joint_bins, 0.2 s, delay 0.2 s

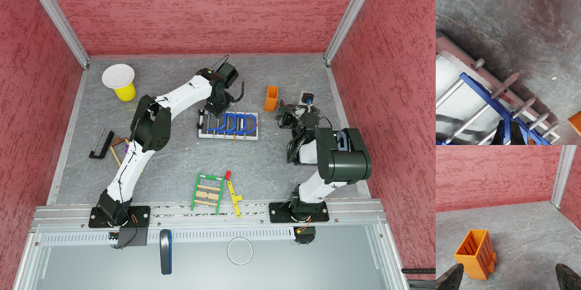R joints -2 88 14 65 2 5, 377 -326 125, 98 -8 -17, -9 -99 -7, 99. L joints -42 140 125 -59 2 -87, 398 -58 51, 17 -19 -97, 68 -68 26, 7. Camera -195 -17 917, 46 -2 -89, -3 -100 0

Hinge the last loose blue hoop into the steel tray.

128 128 128 128 128 128 254 128 128 128 128 128 128 11
